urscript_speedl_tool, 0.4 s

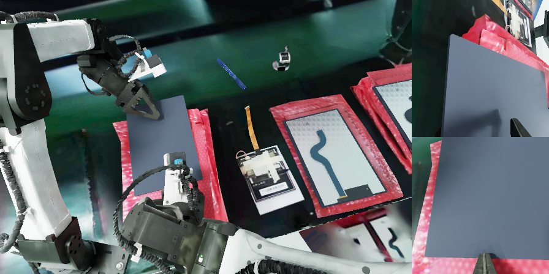R -121 492 140, -38 62 68, 92 34 21, 0. L -169 493 343, 72 59 -37, 18 -68 -71, 52. Camera 564, -7 88 47, 100 8 0

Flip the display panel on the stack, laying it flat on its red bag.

speedl(in_tool([0.000, 0.000, 0.000, 0.00, 0.01, 0.00]), a=5) # right
rq_move(255) # right
speedl(in_tool([0.037, 0.101, -0.048, 0.18, 0.00, 0.15]), a=5) # left
rq_move(114) # left
